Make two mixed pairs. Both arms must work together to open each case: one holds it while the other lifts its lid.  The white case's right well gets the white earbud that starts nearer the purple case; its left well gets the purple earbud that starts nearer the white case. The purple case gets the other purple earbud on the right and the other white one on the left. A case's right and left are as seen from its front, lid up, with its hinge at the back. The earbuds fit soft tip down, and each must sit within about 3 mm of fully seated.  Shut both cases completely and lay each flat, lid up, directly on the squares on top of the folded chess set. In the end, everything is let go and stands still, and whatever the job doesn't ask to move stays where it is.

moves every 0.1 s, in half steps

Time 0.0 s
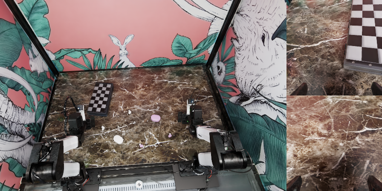C556 R566740378500565576600497502094 L410733369483558580599511513093

R497496500493500500480 L500488500500500500481
R494492499488502501480 L500476500500500500481
R483480500474502502490 L519456499503502498489
R473464507467504502500 L537438503506506498500
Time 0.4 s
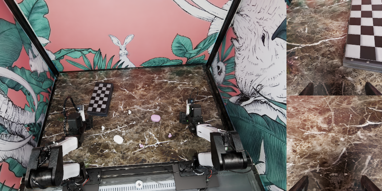C556 R565740378500571570600498502074 L411731368485558580599511511074

R462462506464506502500 L562444504508506497500
R460480490460508502500 L573462501508504497500
R464502474454510499500 L574482495505500496500
R463510470452510498500 L568490495505494496500
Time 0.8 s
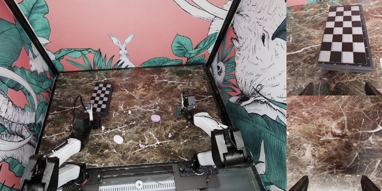C556 R557734380499582558600500503074 L426726367493556583600509502074

R457500475456510498500 L565490494505492496500
R452494478460512500500 L566490496508490497500
R447492479462512498500 L566492499506488498500
R446494478460512497500 L568488502508486497500
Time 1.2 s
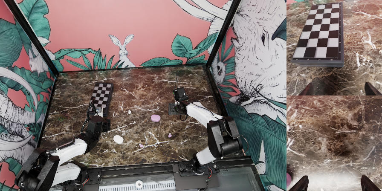C556 R547733379498591542600501501074 L441728364497556583600509498074

R446494478460510497500 L568480507511486494500
R446496478458510496500 L569480509514486495500
R447496475458510496500 L568484507512486496500
R441496471456510498500 L572482507514486495500
